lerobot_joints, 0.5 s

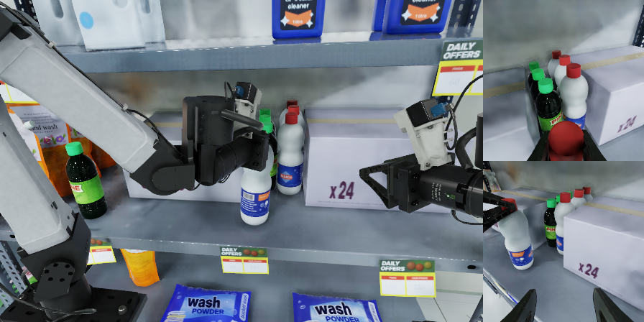R joints 40 6 11 -17 6 1, 190 -174 185, 81 54 -22, 55 -83 1, 56. L joints -61 81 28 45 -41 -2, 278 36 207, 93 -34 -10, -35 -94 -5, 30. Camera -250 -13 410, 89 15 -43, 14 -99 -4
{"right_j1.pos": 40.3, "right_j2.pos": 6.2, "right_j3.pos": 10.6, "right_j4.pos": -17.2, "right_j5.pos": 6.2, "right_j6.pos": 0.9, "right_grip.pos": 61, "left_j1.pos": -60.7, "left_j2.pos": 80.9, "left_j3.pos": 28.3, "left_j4.pos": 45.1, "left_j5.pos": -40.6, "left_j6.pos": -2.1, "left_grip.pos": 33}

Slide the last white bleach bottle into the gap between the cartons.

{"right_j1.pos": 40.3, "right_j2.pos": 6.0, "right_j3.pos": 11.6, "right_j4.pos": -17.7, "right_j5.pos": 5.0, "right_j6.pos": 0.8, "right_grip.pos": 61, "left_j1.pos": -67.5, "left_j2.pos": 96.2, "left_j3.pos": 47.5, "left_j4.pos": 46.3, "left_j5.pos": -54.8, "left_j6.pos": -3.6, "left_grip.pos": 0}
